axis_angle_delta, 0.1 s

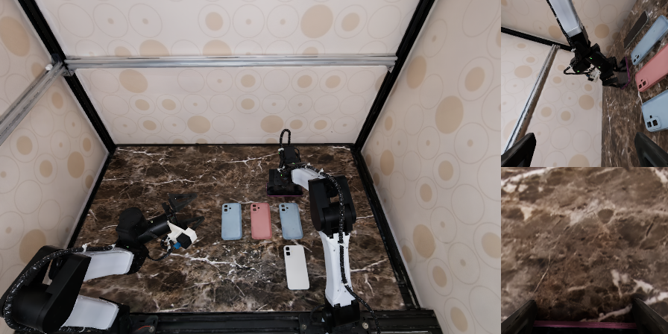R 543 -214 14, 52 0 -85, 0 -100 0, 94. L 295 101 193, 51 -86 -1, -23 -12 -97, 94. Camera -130 -54 900, 64 -2 -77, -1 -100 1

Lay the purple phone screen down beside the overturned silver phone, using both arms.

right position: -1.7 0.2 1.5; rotation: -0.36 0.93 0.12 2.6; gripper: 9.4
left position: 0.0 0.0 0.0; gripper: 9.5
